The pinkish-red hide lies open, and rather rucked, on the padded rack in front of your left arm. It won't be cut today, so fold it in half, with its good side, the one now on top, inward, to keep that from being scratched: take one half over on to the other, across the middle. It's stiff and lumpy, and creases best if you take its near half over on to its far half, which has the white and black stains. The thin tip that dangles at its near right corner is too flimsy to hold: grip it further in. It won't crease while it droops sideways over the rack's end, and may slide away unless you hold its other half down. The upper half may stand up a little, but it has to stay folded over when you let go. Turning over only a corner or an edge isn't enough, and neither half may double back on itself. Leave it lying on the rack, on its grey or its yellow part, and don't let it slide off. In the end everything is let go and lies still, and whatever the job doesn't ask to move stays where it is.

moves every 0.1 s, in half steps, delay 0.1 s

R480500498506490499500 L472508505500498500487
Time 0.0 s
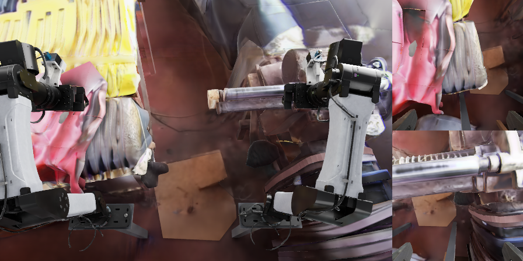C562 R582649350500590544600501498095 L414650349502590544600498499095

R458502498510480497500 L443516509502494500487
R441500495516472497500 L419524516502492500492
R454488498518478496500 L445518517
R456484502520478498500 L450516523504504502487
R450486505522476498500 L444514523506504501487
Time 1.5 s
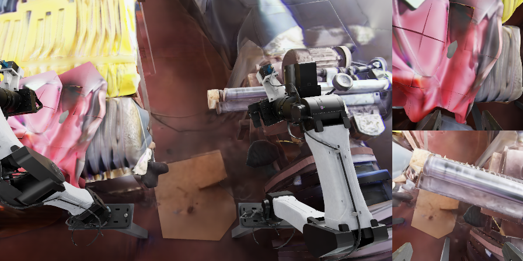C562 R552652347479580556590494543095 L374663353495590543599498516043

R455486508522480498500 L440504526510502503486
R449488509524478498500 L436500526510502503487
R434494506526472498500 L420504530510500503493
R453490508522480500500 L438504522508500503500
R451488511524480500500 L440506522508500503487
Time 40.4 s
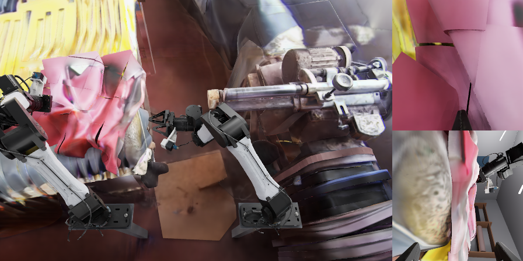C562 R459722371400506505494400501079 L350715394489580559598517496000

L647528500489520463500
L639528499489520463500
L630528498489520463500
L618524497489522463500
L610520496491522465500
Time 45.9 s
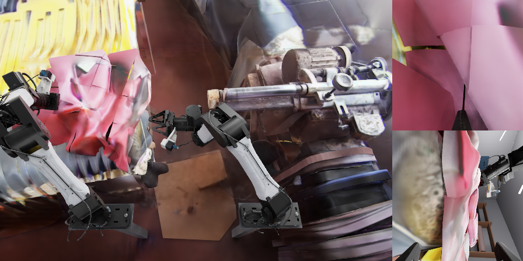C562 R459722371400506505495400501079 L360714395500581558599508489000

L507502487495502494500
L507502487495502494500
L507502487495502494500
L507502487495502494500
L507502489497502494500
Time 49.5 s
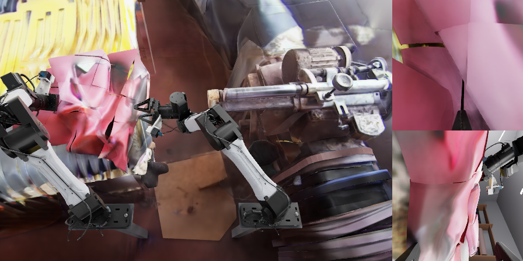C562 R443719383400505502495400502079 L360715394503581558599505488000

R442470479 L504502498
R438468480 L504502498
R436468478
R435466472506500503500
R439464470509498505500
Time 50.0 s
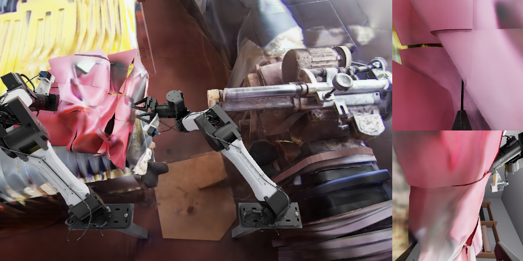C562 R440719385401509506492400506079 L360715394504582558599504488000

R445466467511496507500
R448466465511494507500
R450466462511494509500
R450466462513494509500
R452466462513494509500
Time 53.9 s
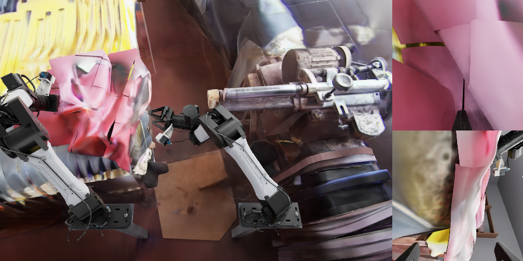C562 R457728382402506521494400501079 L361715394504582557599504488000

R502496502 L498498504
L498498504
L498498504
L498498504
L498498504
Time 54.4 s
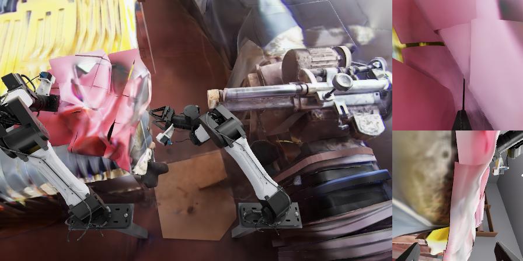C562 R457727382403505522495400500079 L361715393504582557599504488000

L498498504
L498496504
L498498504
R479506514498504500500 L498498504
R457508530498508504500 L498498502
R433510538498506502500 L498498502
R423532531496502498500 L498498502
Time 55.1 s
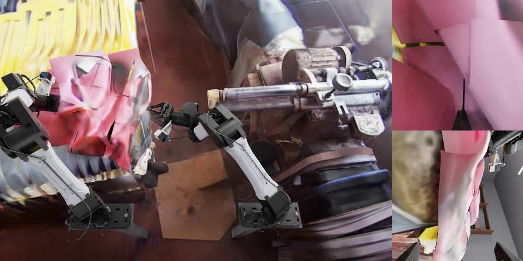C562 R454722387403500525499400497079 L361715393504582557599504488000

R424572503487496491500 L498498502
R427584491485494487500 L500498504
R434560486489492491500 L498496504
R440544480491492493500 L498498502
R447520475493490495500 L498498502
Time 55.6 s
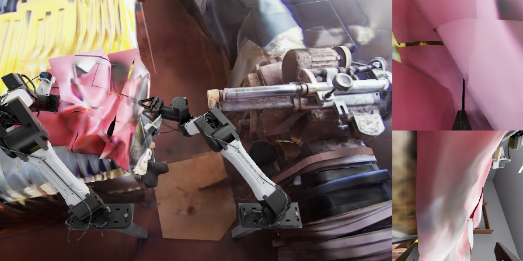C562 R443725393403502524498400500079 L361715393503582557599504488000

R455502472498490496500 L498498502
R461486471500488498500 L498498502
R472484479498490496500 L498496502
R476468482498490498500 L498498502
R474450480500488500500
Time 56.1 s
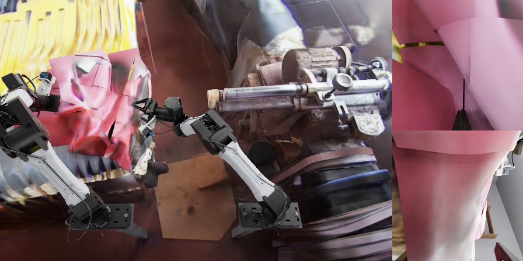C562 R438724390402504521496400501079 L361715393504582557599504488000

R476454480502488502500
R478464478502490502500
R482480478502490502500
R482482478502490502500
R482482478502490502500
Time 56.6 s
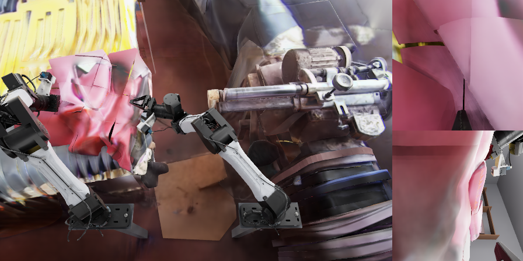C562 R437720391402505520496400502079 L361715393504582557599504488000

R482482478502490502500
R484482479502492502500
R487482487504494502500
R493484495
R496486500
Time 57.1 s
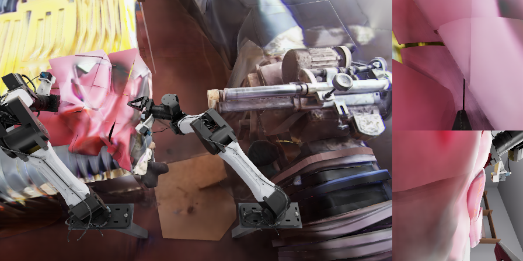C562 R435720388402505517495400503079 L361715393504582557599504488000

R498488502
R498488502
R498488502
R498488502
R498488502
R498488502
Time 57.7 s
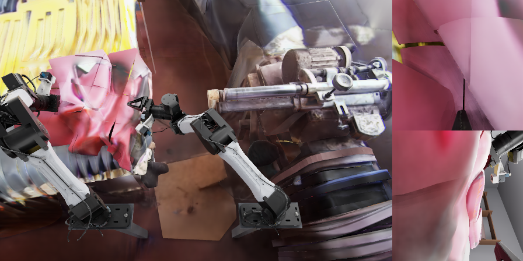C562 R435720388401505516495400502079 L361715393504582557599504488000

R498490502
R498490502
R500492502
R500494502
R500496502
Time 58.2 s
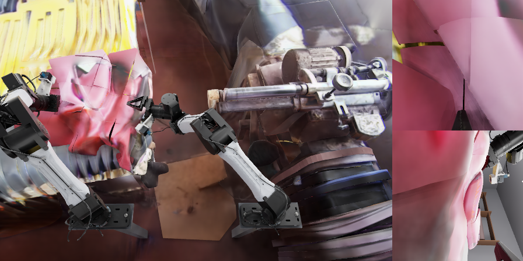C562 R435719388401505516495400501079 L361715393504582557599504488000

hold
hold
hold
R495492490500498500500
R490484479500494498500
R487482471500490498500
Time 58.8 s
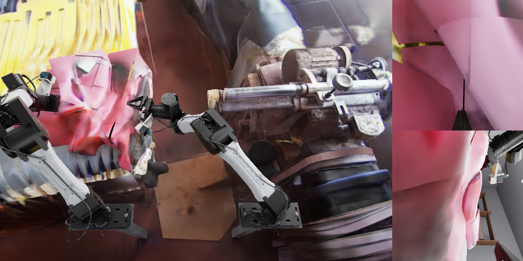C562 R435717388401504516496400500079 L361715393504582557599504488000

R489488467498486496500
R490500463496486496500
R492514463493486495500
R492520461493486493500
R492522457493482493500
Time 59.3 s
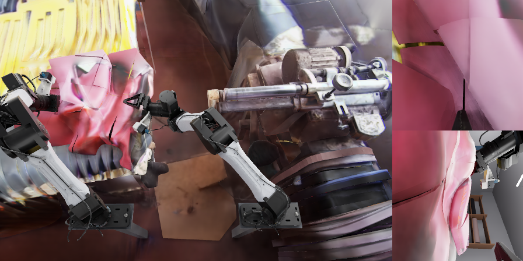C562 R433712386401502513497400498079 L361715393504582557599504488000

R490522453493482493500
R490522455491482495500
R490522459491486495460
R490520463491488495460
R491518467493488495460
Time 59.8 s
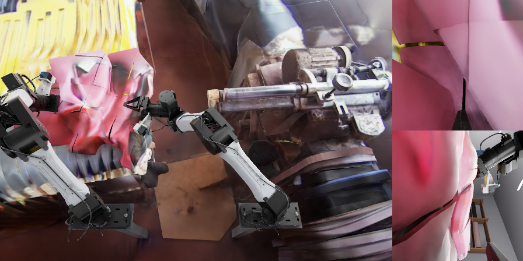C562 R433713384400504509496400498051 L361715393504582557599504488000

R495516470494490497460
R498516476494492497468
R498510478496492498480
R498506480496492498480
R498506480496492498480
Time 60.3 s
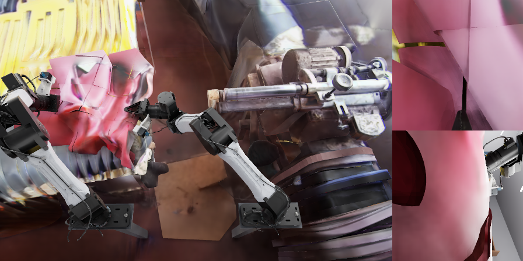C562 R432714382400505508495400500020 L361715393504582557599504488000

R498506482498492498490
R497506484498492500490
R497506484498492500490
R497506484498492500490
R497506486498492500490
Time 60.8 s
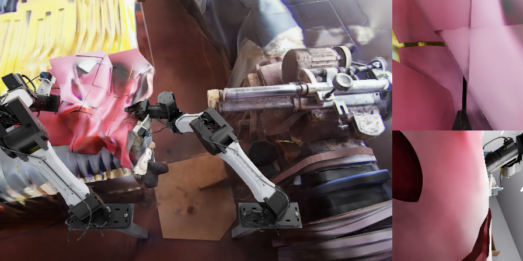C562 R432714382400506508494400500020 L361715393504582557599503488000

R497506486498492500490
R497506486500494500490
R497506488500494500490
R497504488500494500490
R497504488
R497506490
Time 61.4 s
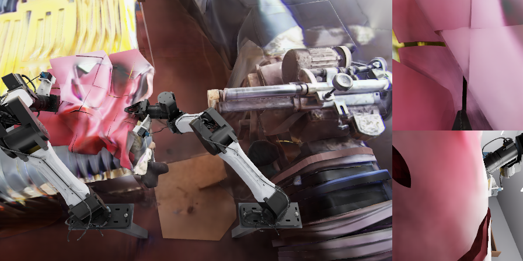C562 R432714382400506507495400501020 L361715393504582557599503488000

R497504490
R497504490
R497504492
R497504492
R497504494
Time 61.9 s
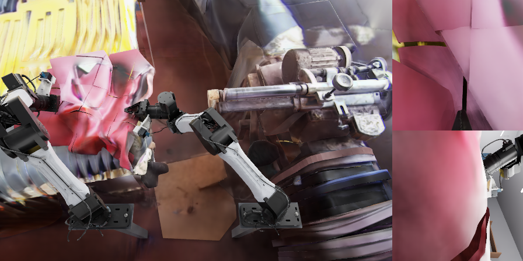C562 R432714381400505506495400501020 L361715393504582557599503488000

R497504494
R497504494
R498504496
R498504496
R498504498
R498504498
R498504498
R498504498
R498504498
hold
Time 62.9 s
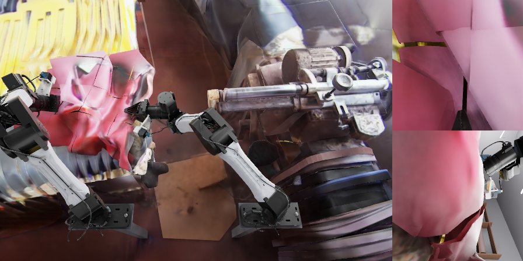C562 R432714381400505505495400501019 L361715393504582557599503488000

L498468502
L496438502
L496414502
R496486500492500501490 L497390508
R492472501484500501490 L493372513505500506500
R490460503476502502490 L489360513507498507500
R478446504464504503490 L506370524503496512500
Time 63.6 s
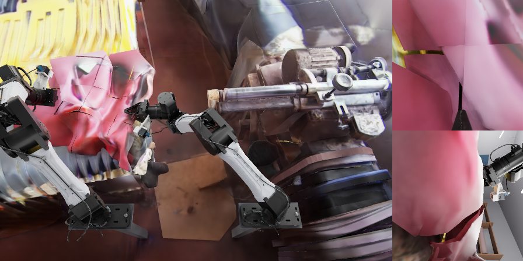C562 R432714380400505505495400505019 L362704395507584554599501486000

R469432507454506506490 L523388532499494516500
R455420510448508507490 L536408539496492518500
R447416515445510509490 L538420541494490521500
R448422521443514509490 L528432540494486521500
R452438527443518509490 L520450538494484523500
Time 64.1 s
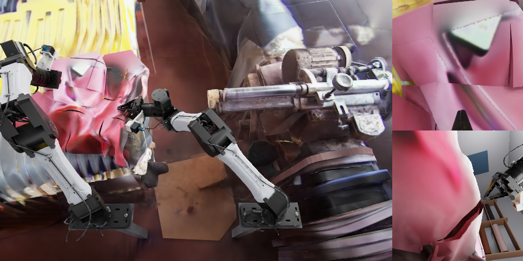C562 R426706380400503502498404528019 L372691404503585553598507484000

R465468531442518505490 L515476537492482519500
R478484540446520505490 L511496533490482517500
R489486551452524504490 L505502528491484515500
R497490551462524502490 L489494515495484513500
R501496550466526501490 L483486512497486512500
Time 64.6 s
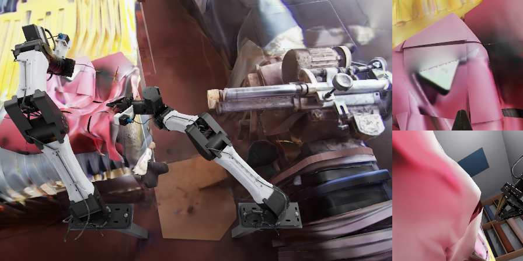C562 R418700378400499500501414551019 L382688412495587549598513485000

R501500550468526501490 L481480514501486512500
R501504550468526501490 L484482518501488514500
R501506550470524501490 L490486517501490512500
R503508550470526499490 L490488517501490512500
R503510550470526499490 L487486515501490510500
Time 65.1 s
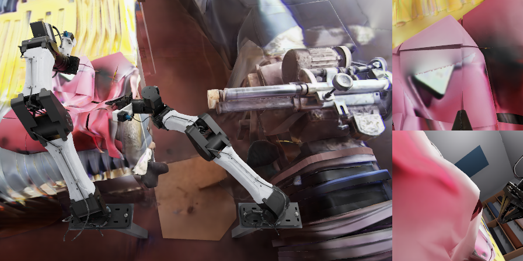C562 R418699379400497500503419558019 L384689415492588547598516487000

R503512550470526499490 L485484515501490510500
R503512550470526499490 L483484516503490510500
R505514550474526498490 L481484510503492510500
R505514550476526496490 L478486504503492508500
R504514548478526496490 L476484504503492508500
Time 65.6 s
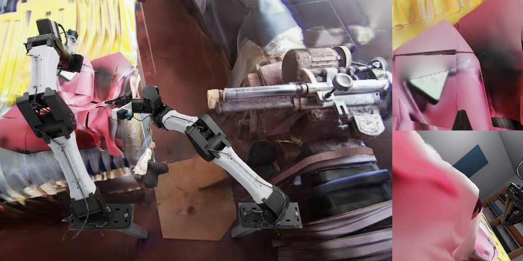C562 R417699380400496500503422563019 L386689417490588546598517488000

R504514548480526496490 L474484504503492508500
R506514546482524496490 L474484504505492508500
R506516546484524496490 L474484504505492508500
R506518544487524495490 L478484504505494508500
R508518541489522495490 L482486506505494506500
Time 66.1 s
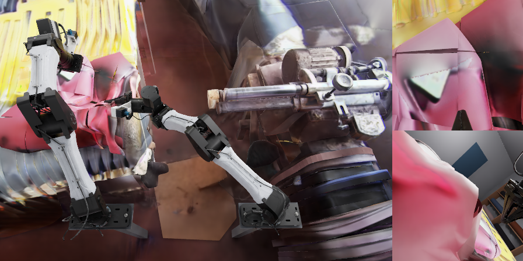C562 R417698380400496502505426567019 L385689417488588545598519489000

R508518539493520495490 L486488505504496504500
R508518537495520494490 L492492505
R507518535496518496490 L496498502
R507518533498518496490
R509518533498518496490
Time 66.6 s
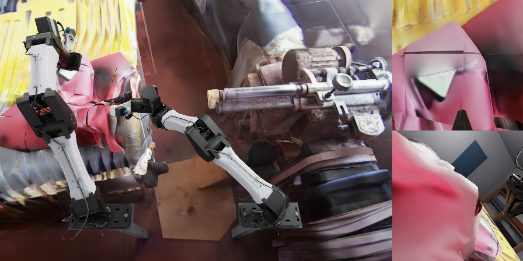C562 R416698381400496503505428569019 L384687417486587547597521491000

R509516531500516496490
R509514529500514498490
R511512529500514498490
R511512527502512498490
R510510525502512498490
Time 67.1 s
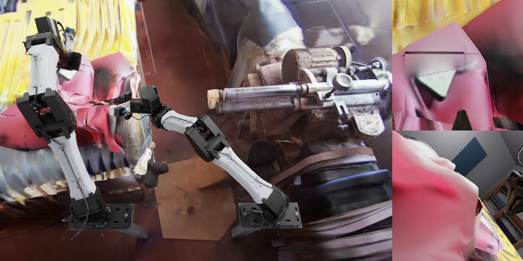C562 R416699381400497506506428570019 L384687418485587547597521491000

R510508525502510498490
R510506519502508500490
R509504513
R509504513
R507500513
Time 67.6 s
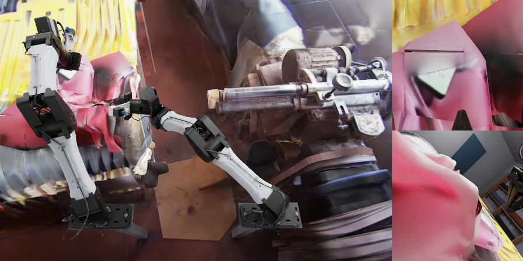C562 R416700382400498508507428569019 L384687418485587547597521491000

R507498511
R507500511
R507498511
R507498511
R507498509
R507498509
R507498509
R507498509
R505498508
R505498508
R505498508
R505498508
R505498506
R505498506
R505498506
R505498506
R502498504
R502498504
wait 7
R500492504494498503490 L488528499492500497500
R501488508486498503490 L474554498485498493500
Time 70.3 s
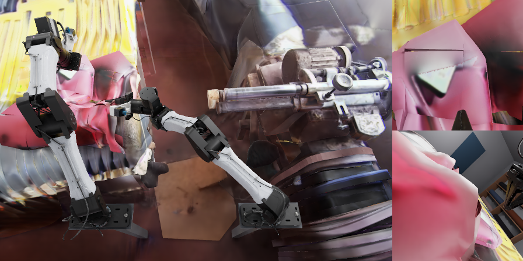C562 R416701383400498509508428569019 L384687418485587547597521491000

R501488506486498503490 L474552498485498493500
R501486508480498504490 L475562490481498490500
R501482510476498504490 L481558490479500488500
R501478512472498505490 L486554495485502489500
R501474514470496505490 L491564489487504491500
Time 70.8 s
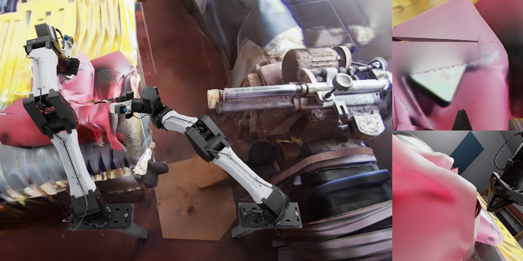C562 R417700385401497510510434575019 L376700421487591539598517494000

R501474514469496507490 L500568476485504493500
R499474510469496507490 L501552492496506496500
R498480502474494504490 L502534500
R501480506468492505490 L502534500
R501478512461492508490 L502532498
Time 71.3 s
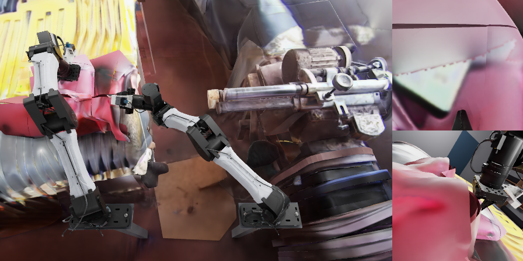C562 R418698388401496512512445582019 L375707418490593535599514493000

R503476516455492508490 L502532498
R503480514457490508490 L502532498
R505480512461490508490 L502532498
R505482510462490506490 L502532500
R505484508464490505490 L502532500
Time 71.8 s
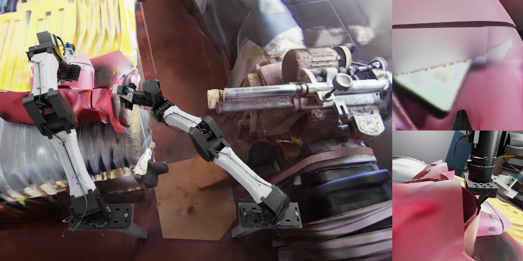C562 R418696393401494514515464592019 L375707418490593536599514492000

R505482508464488505490 L502532498
R505482506468488505490 L502532498
R504484500476488504490 L502532498
R503486492486488501490 L502532498
R503486488492488501490 L502532498
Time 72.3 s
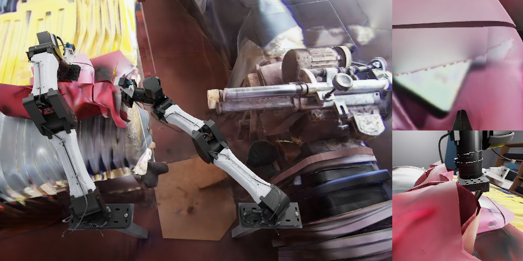C562 R419695396401494516517479596019 L375707418490593536599514492000

R503486488492488501490 L502532498
R503486488494488501490 L502532500
R501484488492488501490 L502532500
R501484488492488499490 L502532500
R501484488494488499490 L502532500
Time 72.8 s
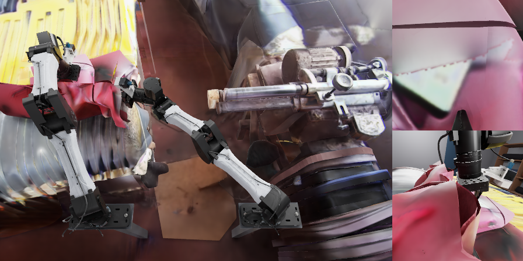C562 R419696396402493516517479596019 L375707418490593536599514492000

R501484488494486499490 L502532500
R501484488494486499490 L502532500
R501484486494486501490 L502532498
R503486486496486500490 L502532500
R502486484496486500490 L502532500
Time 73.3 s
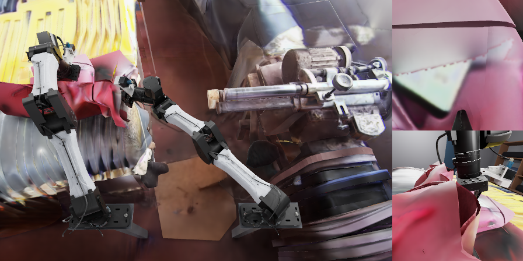C562 R419695397402494516517481597019 L375707418490593536599514492000

R502486484496486500490 L502532498
R502486484496486500490 L502532498
R502488484496486500490 L502532498
R501486486496488498490 L502532500
R501484486496488498490 L502532500
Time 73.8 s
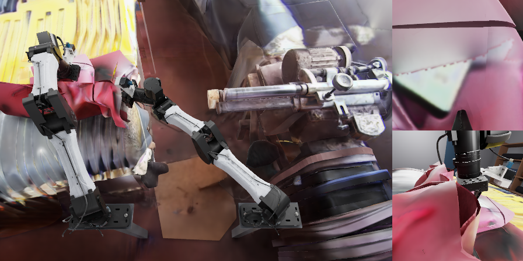C562 R419696397402492516517480597019 L375707418490593536599514492000

R501484486496488498490 L502532500
R501484486496488498490 L502532500
R501484486496488498490 L502532500
R499484486494486497490 L502532500
R499482486494486497490 L502532500
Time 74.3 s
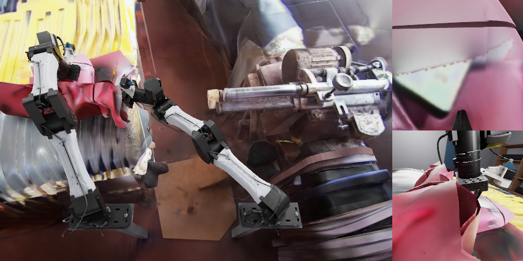C562 R419696397402492516517480596019 L375707418490593536599514492000

R499482486494486497490 L502532500
R501486484498486500490 L502532500
R500488482498486502490 L502532500
R500488482498486502490 L502530500
R500488482498486502490 L502530500
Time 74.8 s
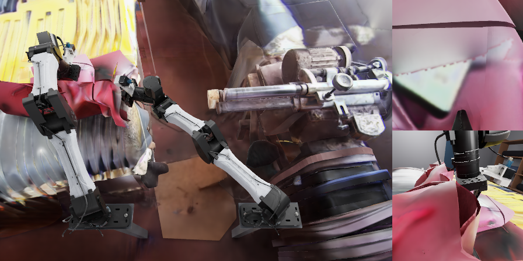C562 R419695397402494516517482597019 L375707418490593536599514492000

R501488484496490502490 L500500502502500500500
R501488488492492503490 L501470506510500501500
R503486490488494503490 L501442510518498502500
R501484492486494501490 L499436512518498502500
R502482496478494500490 L499408516524498504500
R502482502470494501490 L498380520533496505500
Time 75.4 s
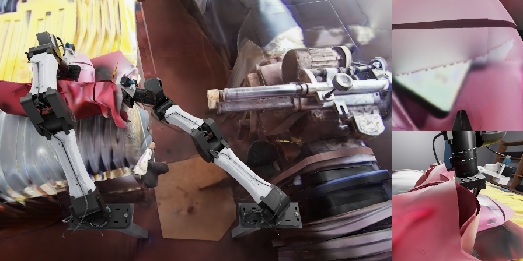C562 R420696397402492517518483597019 L376707417490592537599514492000

R503482506462496502490 L498352522541494506500
R500480502468494501490 L497358514535496507500
R500482500472494501490 L499366508529496507500
R500482502468494501490 L502362500529496505500
R500484502462496502490 L505358489531494505500
